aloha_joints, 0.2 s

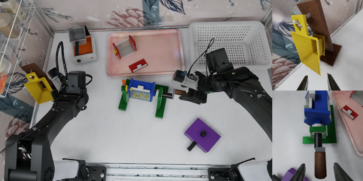R joints 19 87 69 -48 -33 -52, 298 -108 178, 13 62 -77, 98 -21 0, 49. L joints -4 84 43 -13 -55 -26, 327 418 142, 39 79 -47, 75 -57 -34, 32. Camera -11 7 905, 40 8 -91, 2 -100 -8
[-0.064, 1.468, 0.751, -0.224, -0.962, -0.456, 0.34, 0.336, 1.526, 1.197, -0.836, -0.570, -0.916, 0.52]

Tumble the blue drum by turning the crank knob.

[-0.064, 1.468, 0.751, -0.224, -0.962, -0.456, 0.34, 0.354, 1.559, 1.183, -0.791, -0.542, -0.894, 0.53]
